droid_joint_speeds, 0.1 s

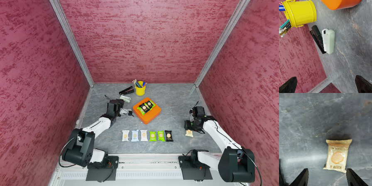R joints -2 66 39 -49 1 5, 217 -315 71, 24 -2 -97, -12 -99 -1, 59. L joints -15 79 36 10 -3 98, 383 215 127, 82 -15 -55, -50 27 -82, 91. Camera -131 74 893, 64 -1 -77, -1 -100 1

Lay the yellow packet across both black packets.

[-0.14, -0.05, -0.10, 0.06, -0.03, -0.09, 0.36, 0.00, 0.00, 0.00, 0.00, 0.00, 0.00, 0.00]
